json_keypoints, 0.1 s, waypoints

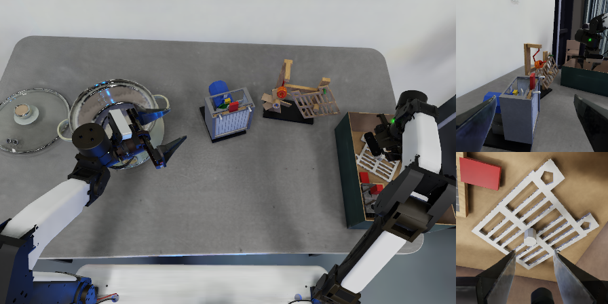R 399 -532 69, 6 -26 -96, 98 19 1, 37. L 374 86 232, 50 -86 -3, -86 -51 1, 83. Camera 15 -4 852, 42 -6 -90, -1 -100 6
{"right": {"points": [391.7, -500.2, 184.3, 370.9, -537.0, 68.4, 427.1, -526.0, 68.9]}, "left": {"points": [313.5, 189.2, 235.9, 329.7, 59.7, 232.5, 418.4, 111.7, 231.8]}}

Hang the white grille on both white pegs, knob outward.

{"right": {"points": [390.0, -500.1, 181.0, 366.9, -536.1, 65.3, 423.6, -525.4, 65.0]}, "left": {"points": [313.4, 188.9, 236.0, 329.2, 59.2, 232.4, 418.6, 111.4, 232.0]}}
